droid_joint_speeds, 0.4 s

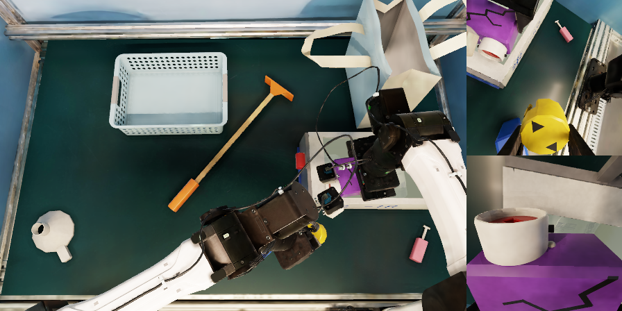R joints 5 103 86 -76 -2 -94, 323 -276 125, -4 2 -100, 99 16 -4, 80. L joints -60 104 92 -40 18 -7, 191 -136 199, 2 -64 -77, -87 -39 30, 43. Camera 150 -1 853, 29 1 -96, 0 -100 -1

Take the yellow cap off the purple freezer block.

[-0.02, 0.09, -0.13, 0.21, 0.01, 0.00, 0.58, -0.26, 0.46, 0.55, -0.40, -0.33, 0.10, 1.00]
